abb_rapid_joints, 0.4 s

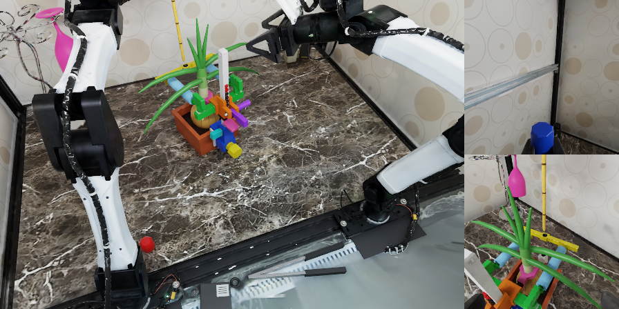R joints 18 73 74 -23 -26 -11, 353 -114 349, 66 67 -34, 72 -70 0, 94. L joints -15 115 117 14 46 -13, 513 51 475, 48 -86 17, -88 -48 3, 14. Camera -237 166 730, 59 -21 -78, -34 -94 0
T_ROB_R: MoveAbsJ [17.8,73.0,73.9,-23.3,-25.8,-10.9], vmax, fine, tool0;
T_ROB_R: g_MoveTo 94.4;
T_ROB_L: MoveAbsJ [-15.1,115.3,117.4,13.7,46.1,-13.4], vmax, fine, tool0;
T_ROB_L: g_MoveTo 14.2;

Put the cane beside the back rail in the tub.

T_ROB_R: g_MoveTo 94.5;
T_ROB_L: MoveAbsJ [-15.7,115.9,115.6,14.5,45.6,-12.8], vmax, fine, tool0;
T_ROB_L: g_MoveTo 0.0;
